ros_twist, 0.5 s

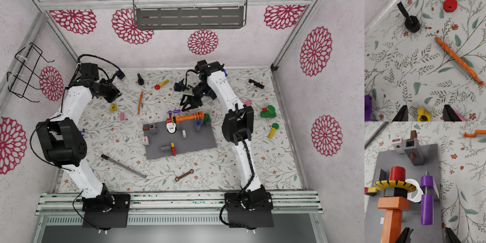R 411 -29 138, -27 68 -68, 96 17 -21, 32. L 500 292 138, 50 -26 -83, -69 -70 -21, 37. Camera -42 -35 905, 44 1 -90, -1 -100 -2

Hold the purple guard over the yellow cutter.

right_twist: {linear: {x: -0.002, y: 0.001, z: -0.003}, angular: {x: 0.00, y: 0.02, z: 0.00}}
right_gripper: {position: 0.031}
left_twist: {linear: {x: 0.033, y: 0.103, z: -0.017}, angular: {x: 0.16, y: 0.02, z: 0.27}}
left_gripper: {position: 0.038}
